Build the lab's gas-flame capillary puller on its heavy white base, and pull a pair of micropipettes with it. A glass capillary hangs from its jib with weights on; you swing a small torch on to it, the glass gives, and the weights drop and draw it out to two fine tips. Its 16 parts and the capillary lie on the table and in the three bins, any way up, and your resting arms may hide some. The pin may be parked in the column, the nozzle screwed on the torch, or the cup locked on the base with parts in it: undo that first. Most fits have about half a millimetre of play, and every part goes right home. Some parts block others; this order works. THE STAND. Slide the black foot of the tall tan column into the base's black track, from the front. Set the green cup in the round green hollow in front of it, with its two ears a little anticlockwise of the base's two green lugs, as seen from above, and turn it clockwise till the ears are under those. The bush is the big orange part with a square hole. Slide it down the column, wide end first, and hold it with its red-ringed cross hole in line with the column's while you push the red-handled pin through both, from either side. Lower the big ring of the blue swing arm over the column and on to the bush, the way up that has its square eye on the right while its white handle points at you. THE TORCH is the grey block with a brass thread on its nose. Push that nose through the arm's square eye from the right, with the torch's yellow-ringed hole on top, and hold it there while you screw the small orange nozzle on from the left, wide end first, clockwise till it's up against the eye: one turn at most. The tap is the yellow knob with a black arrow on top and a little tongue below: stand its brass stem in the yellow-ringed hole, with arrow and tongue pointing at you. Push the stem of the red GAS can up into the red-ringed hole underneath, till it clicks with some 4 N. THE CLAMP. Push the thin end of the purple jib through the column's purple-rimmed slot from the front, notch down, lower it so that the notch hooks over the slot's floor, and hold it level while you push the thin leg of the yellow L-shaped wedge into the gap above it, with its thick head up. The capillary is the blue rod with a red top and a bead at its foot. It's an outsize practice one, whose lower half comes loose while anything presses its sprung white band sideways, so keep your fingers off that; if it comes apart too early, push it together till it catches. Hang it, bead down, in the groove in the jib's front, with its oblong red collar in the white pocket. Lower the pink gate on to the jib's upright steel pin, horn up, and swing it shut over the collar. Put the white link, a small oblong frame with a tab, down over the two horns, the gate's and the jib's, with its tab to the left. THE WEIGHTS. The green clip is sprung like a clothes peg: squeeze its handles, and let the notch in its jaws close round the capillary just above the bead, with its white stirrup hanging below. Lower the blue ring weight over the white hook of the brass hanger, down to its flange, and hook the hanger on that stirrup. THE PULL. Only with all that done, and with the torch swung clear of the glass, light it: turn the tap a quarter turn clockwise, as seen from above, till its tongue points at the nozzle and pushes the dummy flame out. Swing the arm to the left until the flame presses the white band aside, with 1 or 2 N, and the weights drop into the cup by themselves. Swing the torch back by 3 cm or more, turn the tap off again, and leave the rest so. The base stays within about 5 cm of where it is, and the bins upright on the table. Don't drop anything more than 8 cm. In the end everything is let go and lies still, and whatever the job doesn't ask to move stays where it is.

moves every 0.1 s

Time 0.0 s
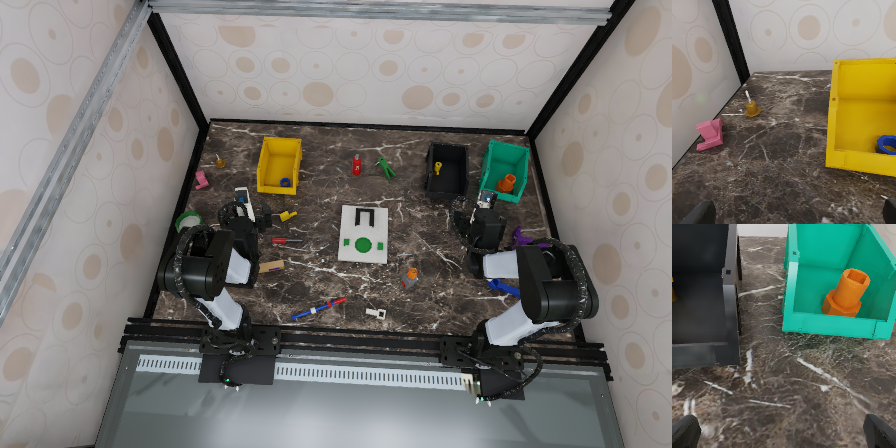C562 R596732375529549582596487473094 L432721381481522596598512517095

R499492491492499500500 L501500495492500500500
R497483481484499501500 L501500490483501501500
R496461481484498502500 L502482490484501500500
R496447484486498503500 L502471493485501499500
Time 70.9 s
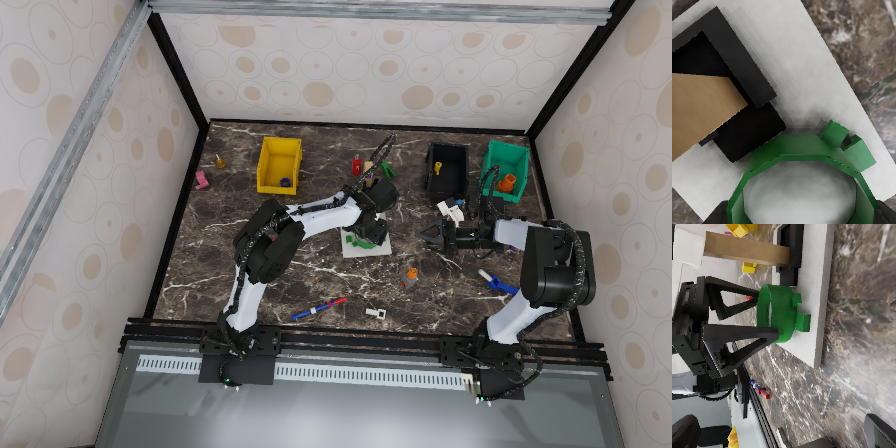C562 R552726352409539515541591510094 L519737361516597521588496453074

L496504496
L496504496
L496504496
L496504496
L496504496
L496504496
L496504496
L496504496
L497503497
L497503497
L497503497
L497503497
L497503497
L497503497
L497503498
L496503497
L495503496
L495503496
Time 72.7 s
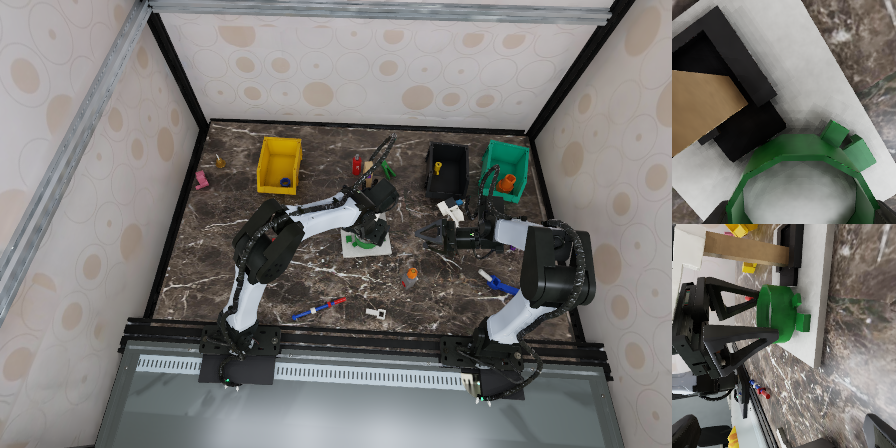C562 R552726352409539515541591510094 L518737360515597520588496453074

L496503497
hold
L503498503
L503498503
L503498503
L503498503
L503498503
L503498503
L503498503
L503498503
L503498503
L503498502
L503498502
L503498501
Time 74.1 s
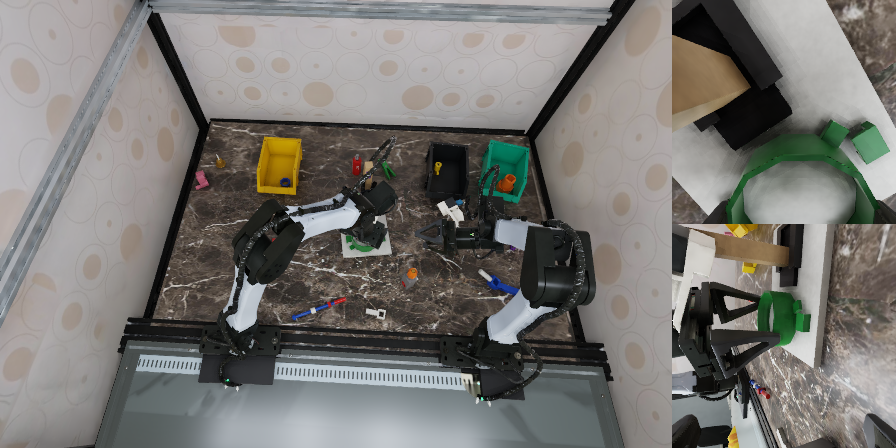C562 R552726352409539515541591510094 L517738359514597519588497453074

L503498501
L503498502
L502498503
L502498503
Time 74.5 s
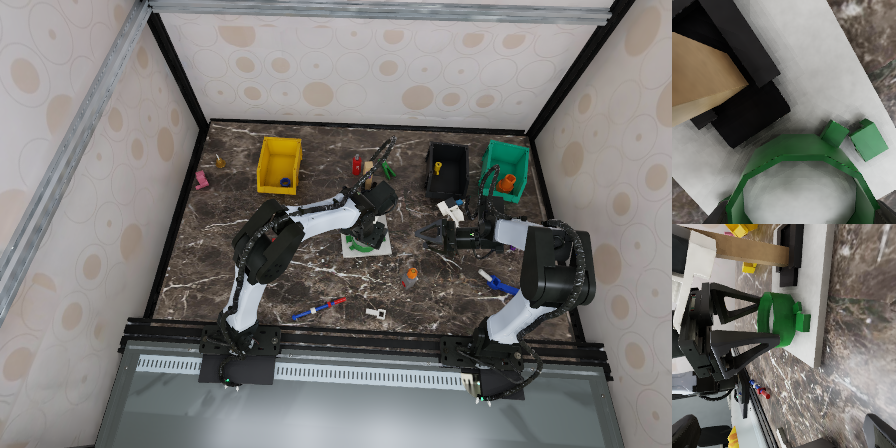C562 R552726352409539515541591510094 L517738359514597518588497453074

L503498503
L503498503
L503498503
L502499503
L502499503
L502499503
L502498505
L502498507
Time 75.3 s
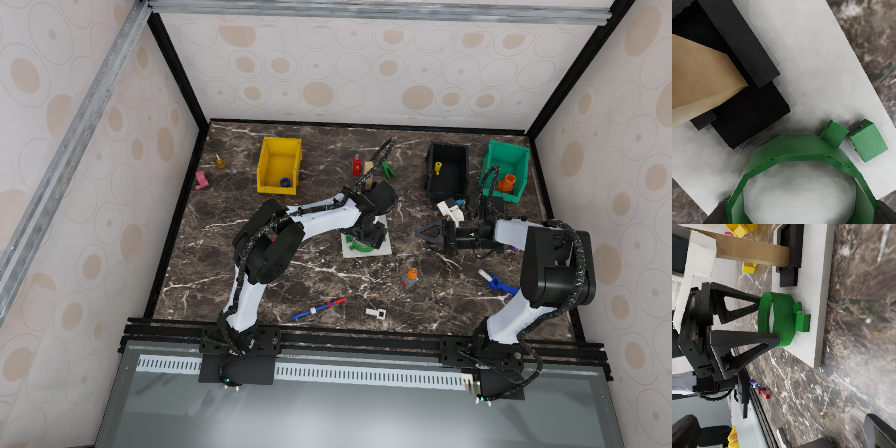C562 R552726352409539515541591510094 L517738359513597518588497453074

L503498506
L502498505
L501498504
L500498504
L500498504
L500497504
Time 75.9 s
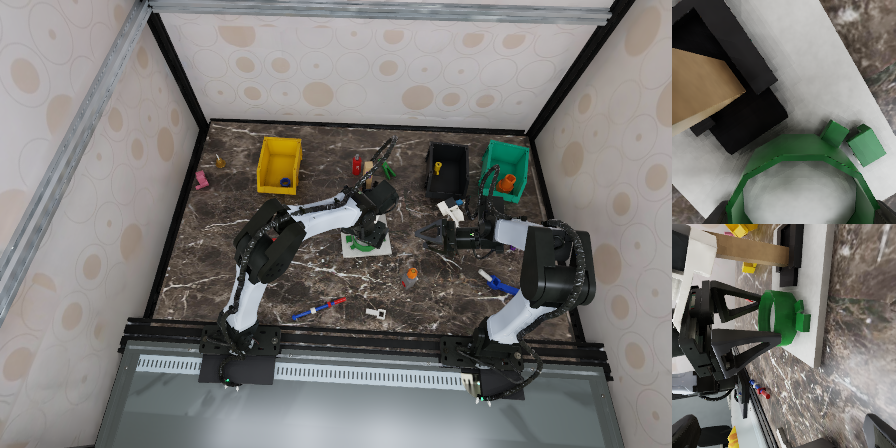C562 R552726352409539515541591510094 L518738360514597518588497452074

L501498503
L501498503
L501498502
L501498501
